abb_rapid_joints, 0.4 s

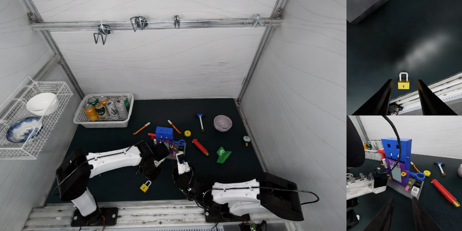R joints 72 65 15 25 52 21, 207 -83 128, 92 30 -26, 31 -95 -1, 35. L joints -58 99 68 -58 0 -20, 165 52 56, -1 0 -100, -60 -80 1, 49. Camera -138 -58 879, 65 -1 -76, -2 -100 -1
T_ROB_R: MoveAbsJ [72.1,64.8,14.9,25.0,51.6,20.8], vmax, fine, tool0;
T_ROB_R: g_MoveTo 35.3;
T_ROB_L: MoveAbsJ [-57.9,99.5,67.8,-58.2,-0.3,-20.0], vmax, fine, tool0;
T_ROB_L: g_MoveTo 48.5;

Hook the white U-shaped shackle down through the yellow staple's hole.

T_ROB_R: MoveAbsJ [72.6,64.3,14.4,25.5,51.7,20.2], vmax, fine, tool0;
T_ROB_R: g_MoveTo 36.0;
T_ROB_L: MoveAbsJ [-58.3,99.7,68.0,-61.9,0.3,-20.1], vmax, fine, tool0;
T_ROB_L: g_MoveTo 49.2;
